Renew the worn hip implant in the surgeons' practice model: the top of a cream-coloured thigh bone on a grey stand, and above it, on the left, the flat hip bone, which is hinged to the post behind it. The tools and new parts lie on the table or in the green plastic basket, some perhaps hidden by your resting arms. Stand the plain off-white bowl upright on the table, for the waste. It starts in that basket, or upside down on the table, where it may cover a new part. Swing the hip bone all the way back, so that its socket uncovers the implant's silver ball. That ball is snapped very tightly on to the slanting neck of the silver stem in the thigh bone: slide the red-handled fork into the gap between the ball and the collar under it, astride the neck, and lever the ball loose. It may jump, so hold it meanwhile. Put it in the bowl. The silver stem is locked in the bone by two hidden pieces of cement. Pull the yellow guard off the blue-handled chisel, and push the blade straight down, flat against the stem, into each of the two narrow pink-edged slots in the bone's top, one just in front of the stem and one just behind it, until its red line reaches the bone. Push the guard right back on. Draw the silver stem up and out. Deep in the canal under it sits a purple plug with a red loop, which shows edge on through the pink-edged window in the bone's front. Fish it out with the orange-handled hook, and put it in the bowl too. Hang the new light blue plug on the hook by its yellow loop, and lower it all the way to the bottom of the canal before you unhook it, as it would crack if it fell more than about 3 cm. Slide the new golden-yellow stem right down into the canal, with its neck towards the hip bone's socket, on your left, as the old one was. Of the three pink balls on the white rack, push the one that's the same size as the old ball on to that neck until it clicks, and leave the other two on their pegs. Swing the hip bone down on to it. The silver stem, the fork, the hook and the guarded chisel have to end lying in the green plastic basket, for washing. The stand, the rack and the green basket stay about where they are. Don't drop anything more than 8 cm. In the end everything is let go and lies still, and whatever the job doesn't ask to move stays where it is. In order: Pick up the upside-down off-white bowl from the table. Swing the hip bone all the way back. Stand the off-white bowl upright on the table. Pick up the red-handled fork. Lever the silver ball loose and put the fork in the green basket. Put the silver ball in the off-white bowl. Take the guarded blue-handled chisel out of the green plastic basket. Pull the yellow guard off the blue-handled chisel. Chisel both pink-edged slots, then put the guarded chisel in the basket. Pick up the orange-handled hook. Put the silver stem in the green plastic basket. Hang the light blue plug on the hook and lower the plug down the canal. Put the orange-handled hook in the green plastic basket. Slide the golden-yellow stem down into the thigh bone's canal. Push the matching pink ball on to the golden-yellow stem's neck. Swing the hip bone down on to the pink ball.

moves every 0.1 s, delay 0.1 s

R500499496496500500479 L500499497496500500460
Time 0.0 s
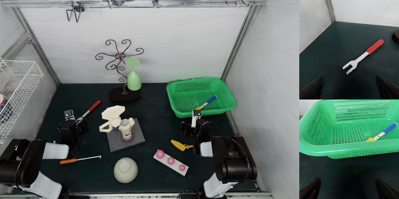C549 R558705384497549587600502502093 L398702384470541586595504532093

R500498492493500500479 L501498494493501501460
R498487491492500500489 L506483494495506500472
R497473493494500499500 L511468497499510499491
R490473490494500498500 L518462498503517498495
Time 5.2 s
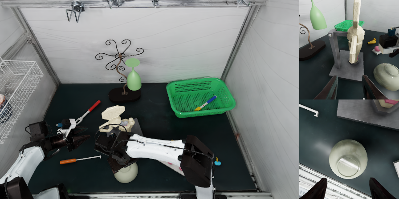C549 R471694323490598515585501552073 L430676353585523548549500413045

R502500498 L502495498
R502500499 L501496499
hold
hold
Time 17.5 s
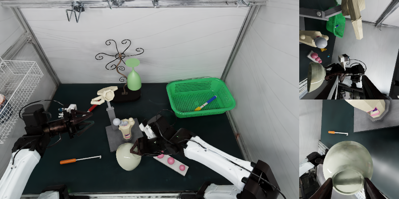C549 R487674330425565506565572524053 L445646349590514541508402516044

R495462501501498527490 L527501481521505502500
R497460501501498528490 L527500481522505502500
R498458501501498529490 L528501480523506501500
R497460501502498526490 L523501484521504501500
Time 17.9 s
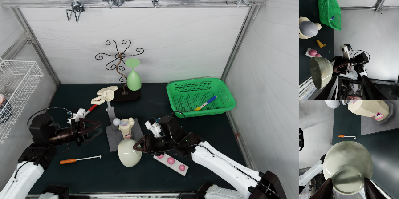C549 R489671331416553509554582518053 L454648340594511533510401502044

R498460500503497526490 L522500484523505500500
R498460500504497525490 L520498485524504500500
R500463500504497523490 L519499485522505500500
R499465499505496520490 L516497486521504499500
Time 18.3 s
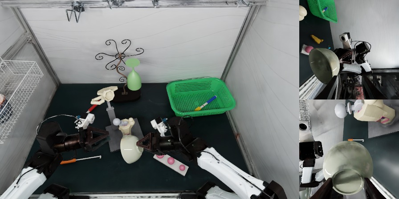C549 R492667333408537513538592511053 L463650331597507522510402486044

R497467497506495517490 L513496490520502499500
R496470497506495515490 L511496491519501498500
R496472496506495513490 L509496493517501498500
R497474496507495511490 L507496495515500498500
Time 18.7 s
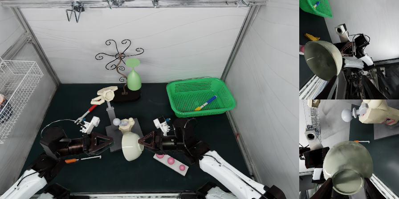C549 R493665333405529513530595509053 L467650327598505517509404474044

R497475496507495510490 L505496498513499498500
R497477496507495509490 L505496497512499498500
R497478496507495508490 L505497497511500499500
R497480496507495507490 L506497495511500499500
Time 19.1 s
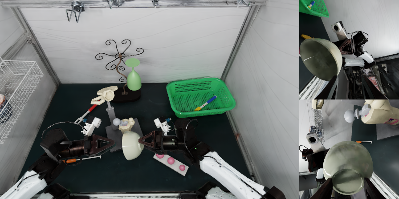C549 R493664333405527513528596509053 L468650325599503515508405469044

R497480496507495507490 L506498496511500499500
R497482497507496506490 L504498498510499498500
R497486498506497505490 L502498501509498498500
R498491500504499503490 L501497502508498498500
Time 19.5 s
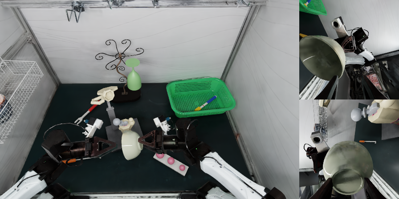C549 R493661332403522511523596513053 L469650323599503513507406466044

R499495500 L501496502508498498500
L501496502508498498500
L501496502507498498500
L501497502506498499500
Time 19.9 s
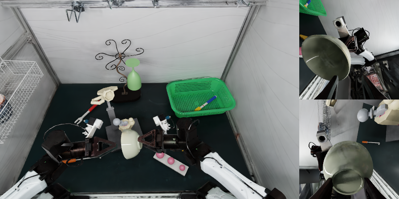C549 R492659332402519511521596516053 L470650323599502513507407463044

R500502501 L501498501504498499500
R500502501
R500502502
R501502502
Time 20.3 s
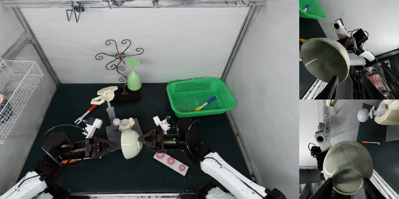C549 R492659332402519511521596516053 L470650324599501515507409460044

R501502502
R500502501
hold
hold
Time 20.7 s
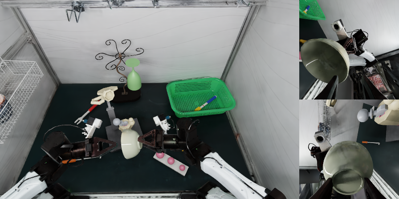C549 R492659332402519511521596516053 L470649324599501515507409460044

hold
hold
hold
L503499502500502500489
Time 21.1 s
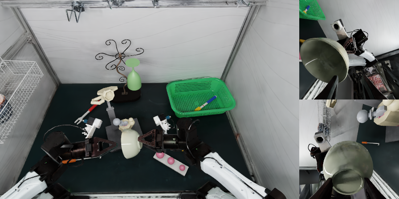C549 R492659333403519512521596516053 L470649324599501515507409460044

L507498504500503499489
L513498507500503499494
L515496506500503498500
L514493505501503498500
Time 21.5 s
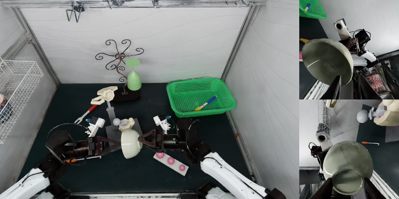C549 R492659333403519512521596516053 L472652325599502513507408462034

L508488505502501497500
L507486505503500497500
L507483504503499496500
L509484504503499497500
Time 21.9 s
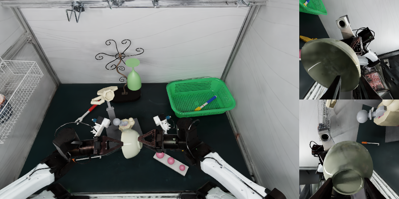C549 R492659333403519512521596516053 L476654326599504511507407463034

L509485505502499497500
L508486504502499497500
L507486503502500497500
L505486503502500497500
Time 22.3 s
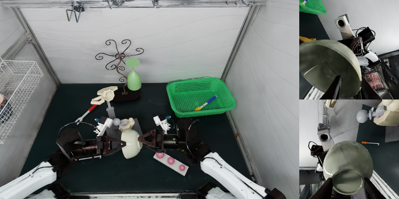C549 R493659333403519512521596516053 L478654326599504510507407463034

L503485504502500498500
L502485503502499497500
L501485503502499497500
L501487503
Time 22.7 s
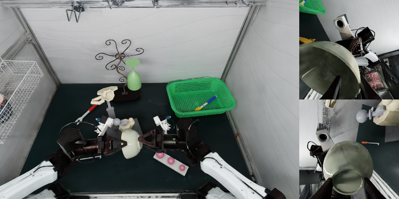C549 R493659333403520512521596516053 L479654327599503510507407463034

L501488503
L501488502
L500492502
L500497501
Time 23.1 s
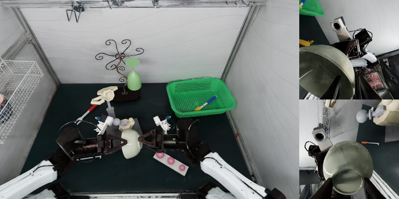C549 R493659333403520512521596516053 L479651327599501511505408461034

hold
hold
hold
L500500500500500501466
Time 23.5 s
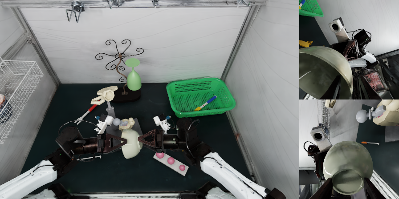C549 R493659333403520512521596516053 L479651327599501511505408461034

L500500500500500501466
L500500500500500501487
R501502500 L500504501500500501495
R501503500 L500504501500499501495
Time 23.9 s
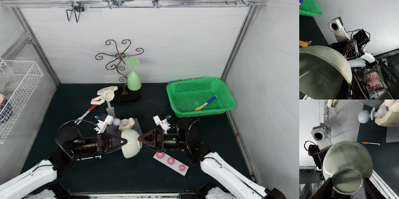C549 R492658333402518512520596517053 L479650327600500510504408462006

R501503500 L500504501500499501495
R501503500 L500504501
R500503500 L500504501
R500503500 L500504501
R500503500 L500504501
R501502500 L500504501
R501502500 L500504501
R501502500 L499504501
R500502500 L499504501
L499504502
L499503501
L499503501
L499503502
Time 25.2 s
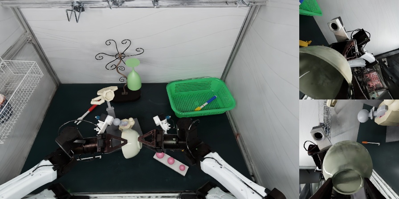C549 R492659332402519511521596517053 L479650327600500510504408462006

L499502502
hold
hold
hold
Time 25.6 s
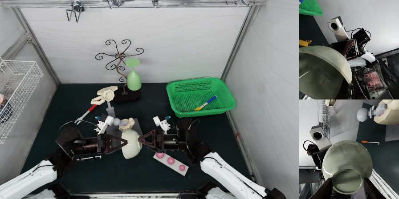C549 R493659332402519511521596516053 L479650326600501509504408462006

R500499501500500500524
R500499501500500500524
R500498501501500500521
R499494501503499502500 L501490496500503497496
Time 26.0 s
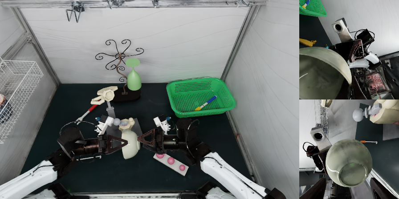C549 R493661333403522512523596513076 L479655328599506514511407464005

R499493501504499502500 L501482494503505495496
R499492501504499502500 L501481494503505494496
R499493499504498502500 L501481495503504495496
R499494498503497502500 L501483496503503495496
